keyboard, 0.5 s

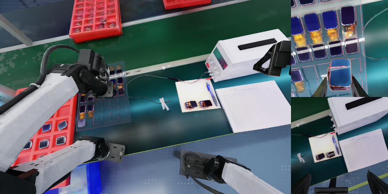R 308 250 171, 8 89 46, 99 -1 -16, 92. L -207 477 221, 2 97 23, 100 -2 0, 37. Camera 547, -7 92 38, 100 7 0

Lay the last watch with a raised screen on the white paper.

L> d137 f2 w23 e31 x10
